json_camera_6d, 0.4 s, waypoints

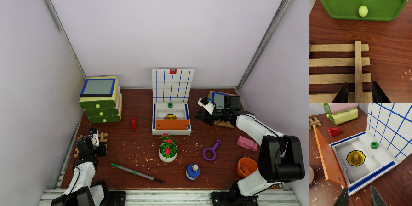R 237 62 871, -74 3 67, 49 -66 57, 31. L -304 233 881, -7 -9 99, 99 -11 6, 36. Camera 883, -1 -63 -78
{"right": {"position": [0.237, 0.062, 0.871], "rotation": [-0.459, -0.748, -0.479, 0.490, -0.663, 0.566], "gripper": 0.031}, "left": {"position": [-0.304, 0.233, 0.881], "rotation": [-0.101, -0.990, -0.097, 0.992, -0.107, 0.061], "gripper": 0.036}}

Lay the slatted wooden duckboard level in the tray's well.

{"right": {"position": [0.273, 0.044, 0.795], "rotation": [-0.311, -0.768, -0.559, 0.648, -0.602, 0.467], "gripper": 0.031}, "left": {"position": [-0.306, 0.235, 0.883], "rotation": [-0.109, -0.988, -0.109, 0.990, -0.118, 0.075], "gripper": 0.035}}
